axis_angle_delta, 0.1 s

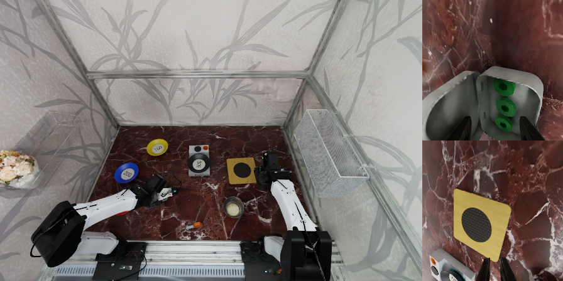R 296 -309 122, 48 -1 -88, -86 -22 -47, 13. L 245 203 35, 45 13 -89, -86 -20 -46, 50. Camera -107 -85 905, 63 1 -78, 1 -100 -1

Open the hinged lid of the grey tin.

right position: 0.0 0.0 0.0; gripper: 1.4
left position: 1.2 -0.2 0.5; rotation: -0.64 0.13 -0.76 0.8; gripper: 6.3
